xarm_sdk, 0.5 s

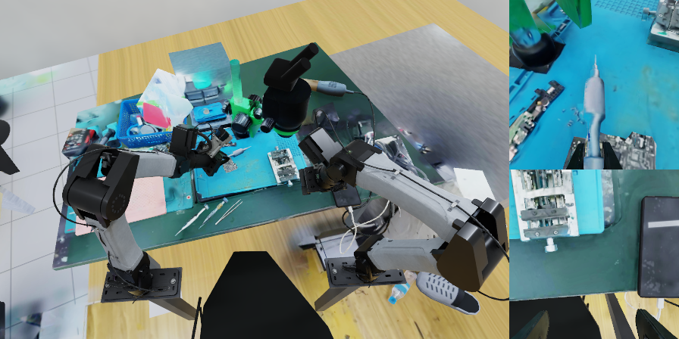R 215 -190 129, 36 3 -93, 9 -100 0, 70. L 376 76 47, 43 -65 -62, -84 -55 0, 15. Camera -180 -2 837, 54 -2 -84, -6 -100 -1
right.set_servo_cartesian([215.4, -189.9, 129.2, 179.7, -21.1, 5.0])
right.set_gripper_position(647)
left.set_servo_cartesian([376.4, 76.1, 47.2, 179.6, -51.4, -56.3])
left.set_gripper_position(139)

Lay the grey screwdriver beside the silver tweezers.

right.set_servo_cartesian([215.3, -189.9, 129.1, 179.7, -21.1, 5.0])
right.set_gripper_position(649)
left.set_servo_cartesian([376.9, 78.0, 100.8, 183.2, -57.7, -59.3])
left.set_gripper_position(0)
